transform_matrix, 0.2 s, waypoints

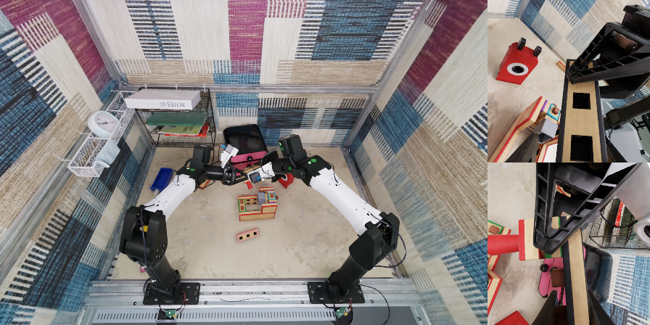R 387 -16 269, 42 66 -62, 59 31 74, 27. L 364 37 245, 6 -97 -25, -71 -22 67, 53. Camera -105 47 911, 63 -1 -78, -1 -100 1
right matrix: -0.684 0.593 0.425 0.387 0.682 0.312 0.662 -0.016 0.260 0.742 -0.618 0.269; gripper: 0.027
left matrix: 0.701 -0.710 0.064 0.364 -0.132 -0.218 -0.967 0.037 0.701 0.669 -0.247 0.245; gripper: 0.053

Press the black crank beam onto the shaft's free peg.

right matrix: -0.679 0.598 0.426 0.387 0.684 0.306 0.662 -0.017 0.266 0.741 -0.617 0.268; gripper: 0.000
left matrix: 0.676 -0.733 0.075 0.362 -0.123 -0.213 -0.969 0.039 0.726 0.646 -0.235 0.261; gripper: 0.054
